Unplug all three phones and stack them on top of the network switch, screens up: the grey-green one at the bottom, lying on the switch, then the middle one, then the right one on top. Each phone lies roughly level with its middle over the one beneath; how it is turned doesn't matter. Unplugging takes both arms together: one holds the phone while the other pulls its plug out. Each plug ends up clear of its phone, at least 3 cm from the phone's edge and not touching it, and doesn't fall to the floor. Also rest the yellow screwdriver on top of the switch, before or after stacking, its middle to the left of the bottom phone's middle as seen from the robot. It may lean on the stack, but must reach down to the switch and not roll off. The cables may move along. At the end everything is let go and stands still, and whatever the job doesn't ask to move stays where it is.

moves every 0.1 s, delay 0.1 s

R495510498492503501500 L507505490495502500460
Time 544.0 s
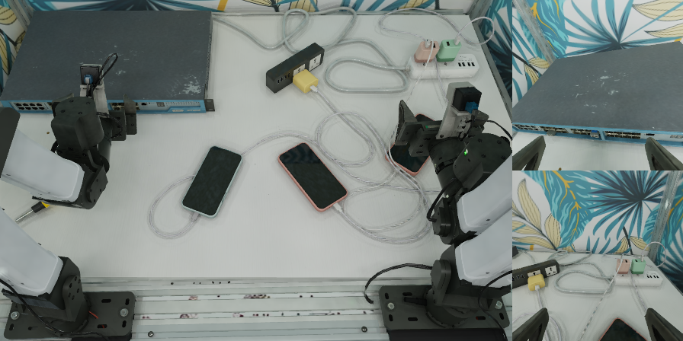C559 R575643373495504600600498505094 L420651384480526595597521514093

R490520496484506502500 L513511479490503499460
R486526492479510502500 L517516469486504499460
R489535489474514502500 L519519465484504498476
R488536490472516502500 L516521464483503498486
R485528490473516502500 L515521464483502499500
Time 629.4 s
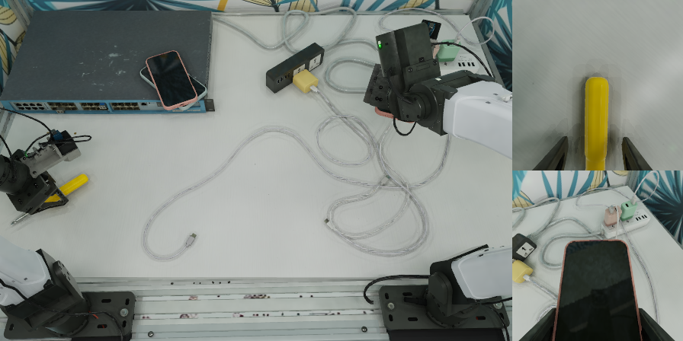C559 R564641379528565570593499464075 L400675344526594522566500425050

R457505507496485500490 L502504502
R461506506496486500490 L502504502
R457504507497486500490 L502504502
R456503509497485500490 L502503502
R459502508498486500490 L500501502
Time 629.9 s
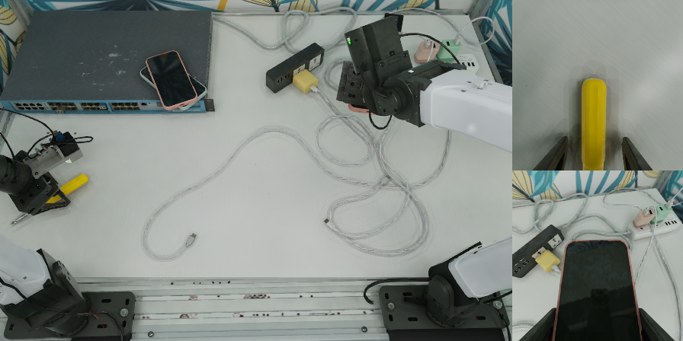C559 R549641382517566573598498478075 L401676344527594521565498424050

R457503509498486501490 L499500501500500501460
R455502509498485501490 L499500501500500501460
R458501509498486501490 L499499501500500500478
R454501509499485501490 L499499501500500500490
R452502508499484501490 L500499501500500500490
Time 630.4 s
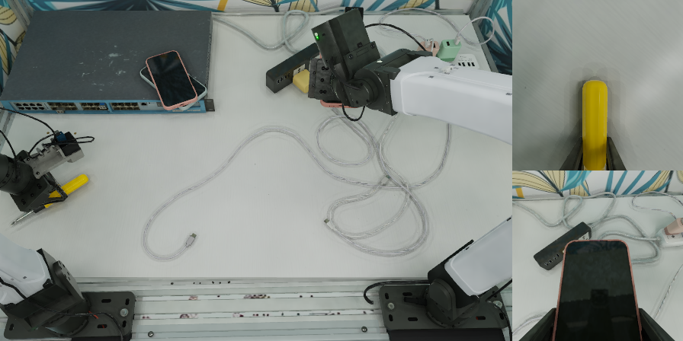C559 R535641386508567573600497492075 L401676344527594520565498424020

R457502507499486501490 L500499501500500500490
R454502508499485502490 L501491499499500499490
R452501508499485501490 L503483498497500498490
R457501508499486501490 L504482497497500498490
R453502507498485501490 L505472500497499498490
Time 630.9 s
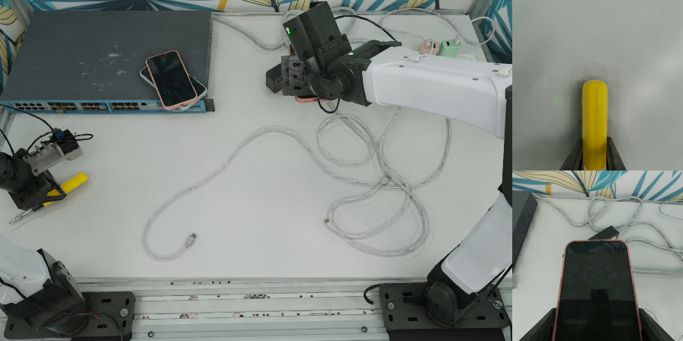C559 R523641389500568573600496504075 L401675344527594519565497424020

R452502507498484501490 L506462502497498498490
R457503506498485501490 L505463503497497498490
R459505503497486501490 L502465512499498499490
R462506501497486500490 L501471516499498499490
R460505503497486500490 L499471524501499500490
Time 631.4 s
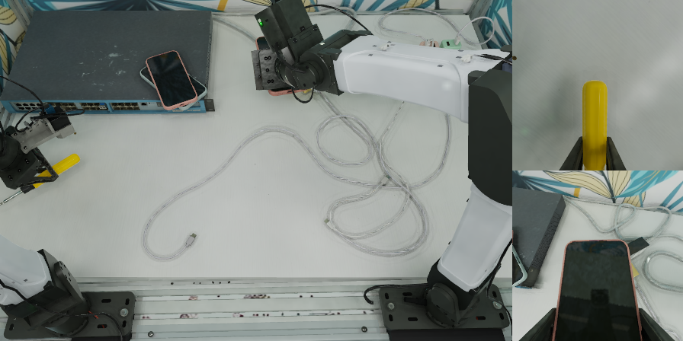C559 R509640393490568573599497517075 L401664348527594519566496425020

R465505500497487500490 L499478521
R464507500497487500490 L500485524
R463508500497487500490 L500490529498500499490
R458508501497486500490 L499491537
R466508498497488500490 L499493527
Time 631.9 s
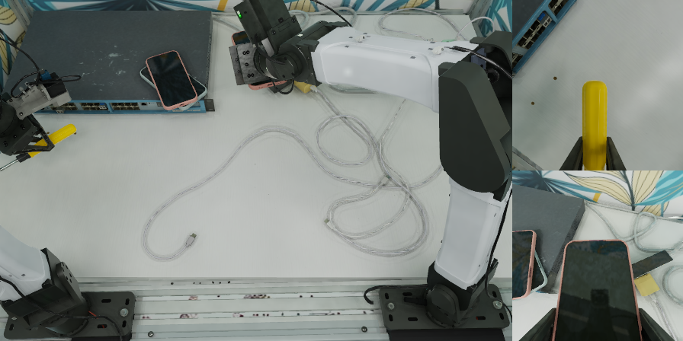C559 R498640396482567572596497526075 L400656360526594520566498425020

R465509498497487500490 L499495527
R463509499497486500490 L499498529
R457509502497486500490 L498499538499500499490
R454511501497485500490 L498500542
R454512499496484500490 L498500540
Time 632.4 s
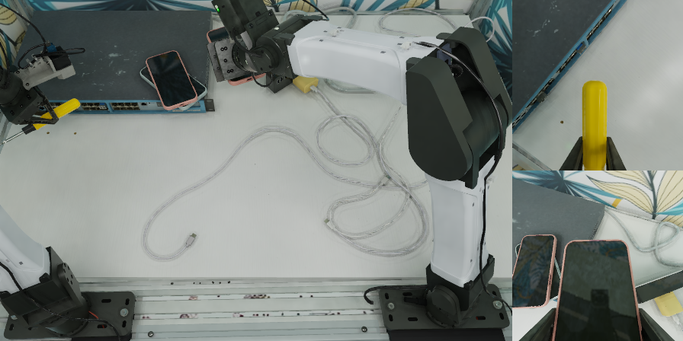C559 R485640400474567569593498537075 L398655376526595519565498424020

R456513498496484499490 L498499540
R456514499496483499490 L498499540
R457514499497484499490 L499500537
R460515497497485499490 L499500531
R467514494496486499490 L500500520498500499490
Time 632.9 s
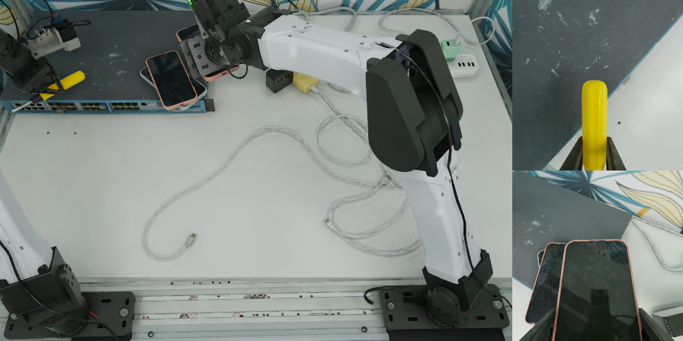C559 R472642404466567566588498548075 L397656395526594521565499424020

R470513493496487500490 L500500515
R473511494497489500490 L500500512
R474510494498490501490 L500500512
R476511493497490500490 L500500510
R477511492497490500490 L500500508
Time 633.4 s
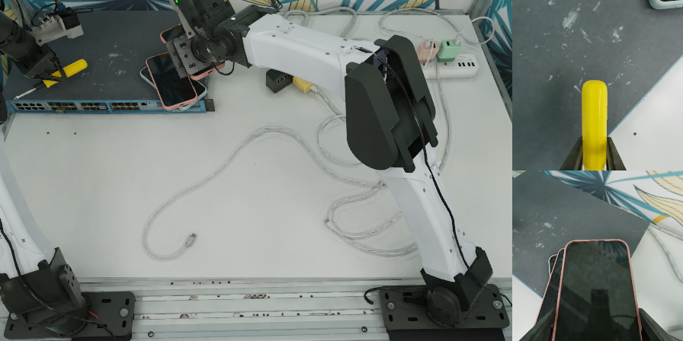C559 R465644406462568563584498554075 L396656403526594520565498424020

R478511493497491500490 L500500507
R480511492497491500490 L500500506500500499490
R480511492497491500490 L500501506
R481511491497491501490 L501501506
R483510491497492501490 L501500505
